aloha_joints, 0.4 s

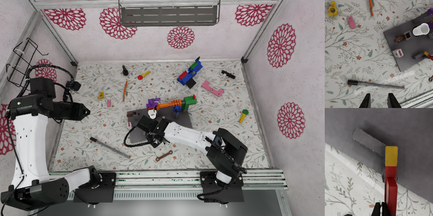R joints 59 104 69 -44 3 17, 195 7 66, 16 15 -98, 66 -75 0, 0. L joints 12 74 84 -82 21 20, 255 297 267, 35 -30 -89, -23 -95 22, 21. Camera -42 -35 905, 44 1 -90, -1 -100 -2
[0.217, 1.300, 1.460, -1.436, 0.368, 0.343, 0.22, 1.029, 1.808, 1.210, -0.767, 0.048, 0.304, 0.00]

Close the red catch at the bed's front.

[0.217, 1.300, 1.460, -1.436, 0.368, 0.343, 0.23, 0.973, 1.805, 1.200, -0.771, 0.039, 0.264, 0.00]
